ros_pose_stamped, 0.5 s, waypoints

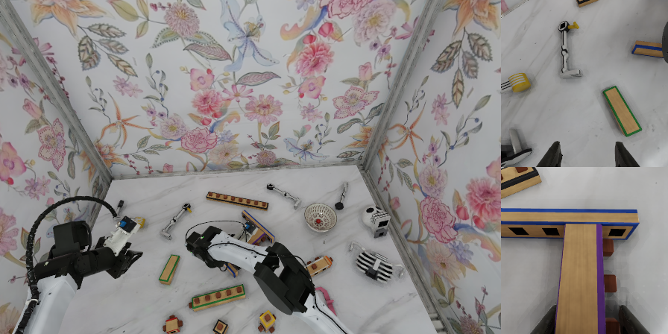R 373 -25 17, 47 -56 -68, -76 -64 0, 49. L 314 306 164, 58 -34 -75, -60 -80 -10, 46. Camera -60 -28 866, 70 -3 -72, -6 -100 -2
right_pose: {position: {x: 0.3731, y: -0.0252, z: 0.0170}, orientation: {x: 0.831, y: -0.387, z: 0.363, w: 0.166}}
right_gripper: {position: 0.0494}
left_pose: {position: {x: 0.3139, y: 0.3060, z: 0.1639}, orientation: {x: 0.880, y: -0.313, z: 0.350, w: 0.066}}
left_gripper: {position: 0.0458}

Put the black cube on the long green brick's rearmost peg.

right_pose: {position: {x: 0.3430, y: 0.0083, z: 0.0687}, orientation: {x: 0.836, y: -0.397, z: 0.355, w: 0.134}}
right_gripper: {position: 0.0484}
left_gripper: {position: 0.0459}
